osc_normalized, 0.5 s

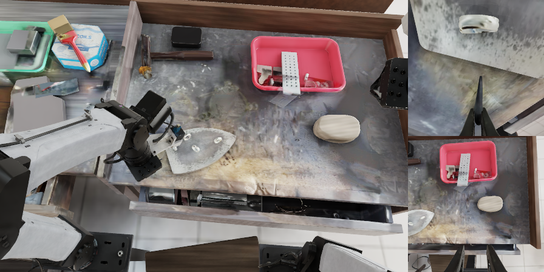R 273 -293 309, 47 2 -88, -1 -100 -3, 28. L 203 141 14, -1 2 -100, -78 -62 -1, 9. Camera -1 -10 705, 40 1 -92, 7 -100 1

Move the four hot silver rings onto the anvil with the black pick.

[0.000, 0.000, 0.000, 0.000, 0.000, 0.000, 0.39, 0.005, -0.003, 0.029, -0.018, -0.020, 0.008, 0.40]
